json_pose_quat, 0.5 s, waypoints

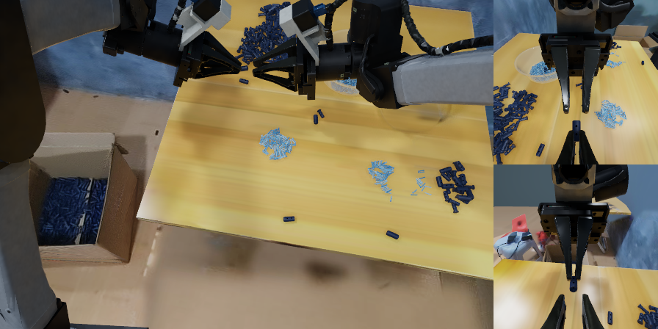R 436 56 113, 0 99 -15, 100 -1 -2, 19. L 436 101 114, -1 -92 -38, -100 0 3, 7. Camera 37 58 557, 44 3 -90, 4 -100 -1
{"right": {"position": [0.436, 0.056, 0.113], "rotation": [0.464, -0.542, -0.531, -0.457], "gripper": 0.019}, "left": {"position": [0.436, 0.101, 0.114], "rotation": [0.401, 0.593, -0.583, 0.384], "gripper": 0.007}}

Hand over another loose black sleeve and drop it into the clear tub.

{"right": {"position": [0.435, 0.071, 0.111], "rotation": [0.464, -0.541, -0.531, -0.458], "gripper": 0.018}, "left": {"rotation": [0.402, 0.593, -0.583, 0.383], "gripper": 0.001}}
